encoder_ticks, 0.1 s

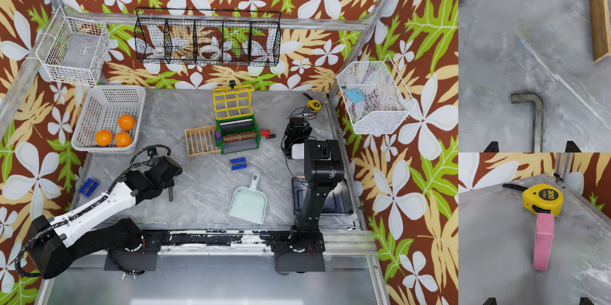R joints 0 116 54 36 27 10, 504 -379 65, 80 -45 -40, -48 -88 3, 56. L joints -43 59 41 -47 -30 -49, 223 209 126, 60 11 -79, 19 -98 1, 45. Camera -161 -26 981, 49 -2 -87, 0 -100 2
2047,3369,2661,2457,2359,2163,56,1560,2721,2511,1512,1711,1486,45

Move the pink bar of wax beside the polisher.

2038,3388,2694,2490,2381,2165,55,1560,2721,2511,1512,1711,1486,46
